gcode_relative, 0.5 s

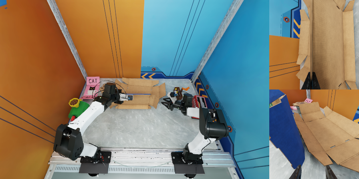R 388 -191 116, 49 83 -28, 86 -52 -3, 38. L 379 122 215, 64 -50 -58, -68 0 -74, 2. Camera -123 40 882, 64 1 -77, 1 -100 0

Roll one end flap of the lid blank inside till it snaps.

T1 G91 G1 X0.1 Y-0.5 Z0.2 A0.0 B0.2 C-0.2 S39.1
T2 G91 G1 X0.3 Y2.3 Z-14.4 A0.0 B-16.8 C0.2 S0.0
